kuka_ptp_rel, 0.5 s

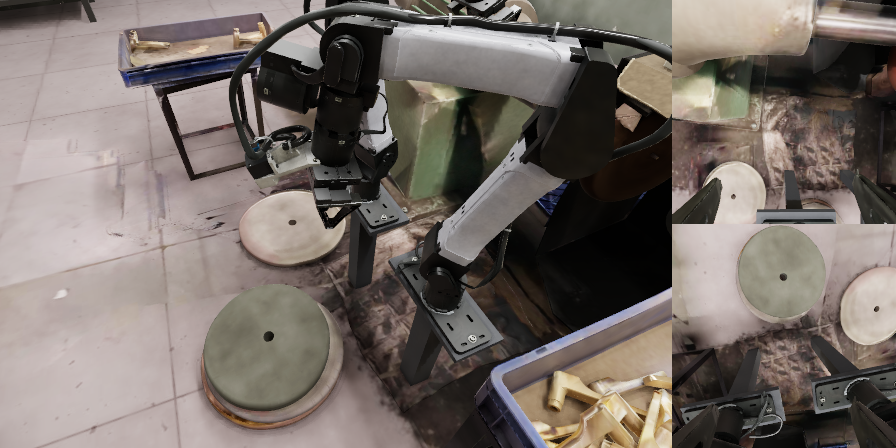R joints 141 71 73 -82 0 -30, -166 -13 546, -14 11 -98, 17 98 9, 92. L joints 13 77 97 -84 7 11, 273 195 651, 46 -1 -89, 1 -100 1, 92. Camera -323 -420 952, 28 63 -73, 92 -40 0

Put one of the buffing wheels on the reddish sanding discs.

R: PTP_REL {A1 9.91, A2 11.98, A3 3.28, A4 4.42, A5 1.03, A6 -9.19}
